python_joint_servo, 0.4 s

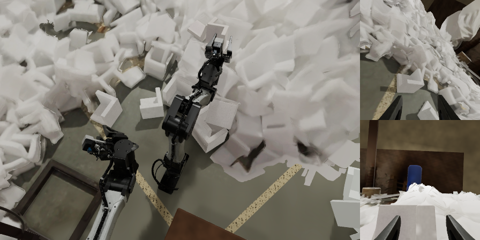R joints -93 96 57 67 -9 1, -2 -749 397, 10 -88 46, -99 -9 6, 60. L joints -76 103 86 2 -50 -50, 247 -202 327, 89 -42 -17, -24 -75 61, 46. Camera -165 30 1133, 20 -43 -88, -91 -41 0
right.servo_j([-1.627, 1.679, 0.991, 1.172, -0.155, 0.014])
right.gripper.move(0.060)
left.servo_j([-1.328, 1.799, 1.495, 0.043, -0.865, -0.870])
left.gripper.move(0.046)

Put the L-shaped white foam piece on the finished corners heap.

right.servo_j([-1.648, 1.507, 0.810, 1.172, -0.190, 0.031])
left.gripper.move(0.047)
